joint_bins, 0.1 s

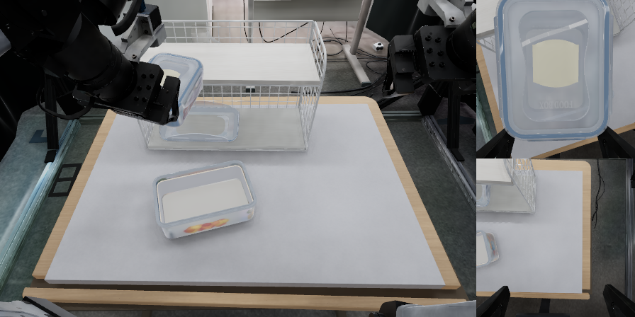R joints -12 77 97 -84 -5 -12, 277 -272 305, 46 1 -89, 3 -100 1, 95. L joints -23 77 85 -69 -3 -4, 291 116 262, 47 -14 -87, -32 -95 -2, 84. Camera -68 -27 556, 66 2 -75, 1 -100 -1

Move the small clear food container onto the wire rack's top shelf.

128 128 128 128 128 128 255 126 133 137 123 121 116 217
